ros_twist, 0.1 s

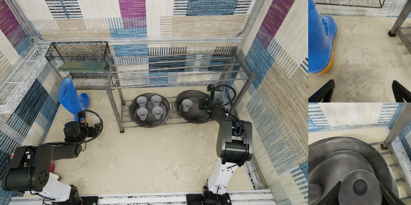R 507 -380 111, 76 -7 -64, -9 -100 0, 61. L 393 300 75, 87 -10 -48, -7 -99 8, 93. Camera -111 -64 885, 63 0 -78, -2 -100 -1

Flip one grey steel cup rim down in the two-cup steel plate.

right_twist: {linear: {x: -0.005, y: 0.002, z: 0.049}, angular: {x: 0.00, y: -0.07, z: 0.00}}
right_gripper: {position: 0.054}
left_twist: {linear: {x: -0.007, y: -0.017, z: 0.025}, angular: {x: -0.07, y: -0.05, z: -0.02}}
left_gripper: {position: 0.093}
